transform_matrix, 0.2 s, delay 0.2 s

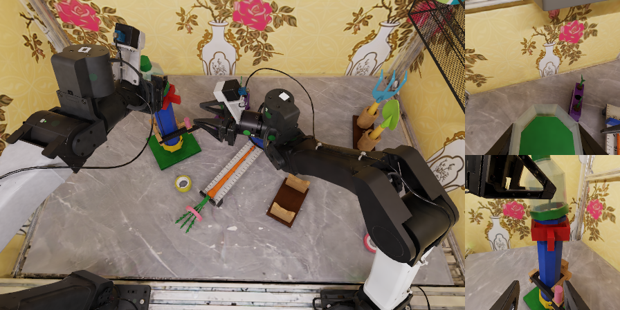R 388 80 243, 23 97 0, 97 -23 -1, 43. L 416 181 332, 89 -20 -41, -25 -96 -8, 56. Camera 10 -9 726, 49 3 -87, 2 -100 -2
right matrix: 0.007 0.974 0.228 0.388 -0.005 -0.227 0.974 0.080 1.000 -0.008 0.004 0.243; gripper: 0.043
left matrix: 0.376 -0.250 0.892 0.416 -0.173 -0.965 -0.197 0.181 0.910 -0.080 -0.406 0.332; gripper: 0.056

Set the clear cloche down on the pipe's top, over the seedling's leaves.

right matrix: 0.006 0.974 0.225 0.388 -0.005 -0.225 0.974 0.080 1.000 -0.007 0.004 0.243; gripper: 0.044
left matrix: 0.407 -0.253 0.878 0.420 -0.181 -0.964 -0.194 0.180 0.895 -0.080 -0.438 0.329; gripper: 0.052
